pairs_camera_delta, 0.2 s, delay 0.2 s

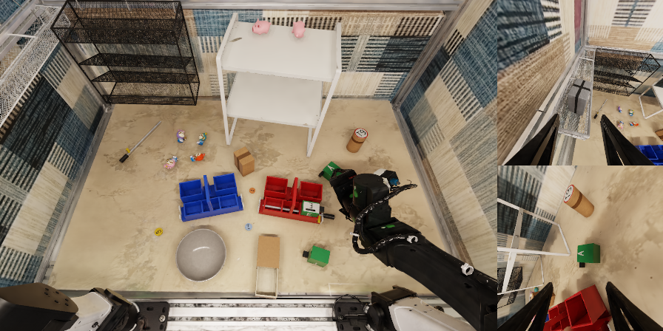R 266 48 720, 3 -41 91, 52 78 34, 75. L -526 -90 414, -15 -64 75, 98 -16 6, 55. Camera 744, -1 -52 -86

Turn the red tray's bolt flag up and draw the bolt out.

R: position x=-14 y=+99 z=-28 rotation rx=-17.3 ry=-18.2 rz=+29.3 grip=-43 | L: position x=+107 y=+26 z=+31 rotation rx=-12.6 ry=-0.6 rz=-1.3 grip=+1
